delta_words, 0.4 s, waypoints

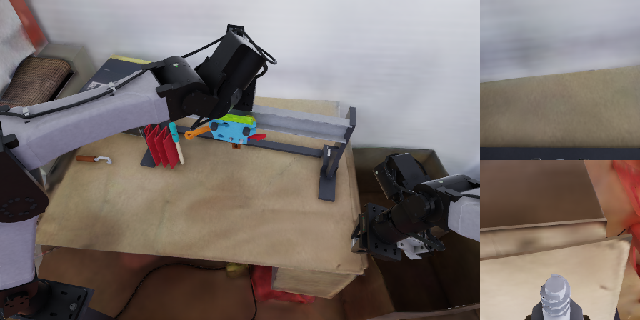R 253 624 225, -26 96 5, -21 0 -98, 25. L -8 424 502, 18 53 83, 98 1 -21, 24. Camera 673, 0 81 58, 100 0 0

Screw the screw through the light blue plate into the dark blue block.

R left 53 up 41 near 30 ccw 33 close 13 L right 2 near 3 tipaway 0 close 14
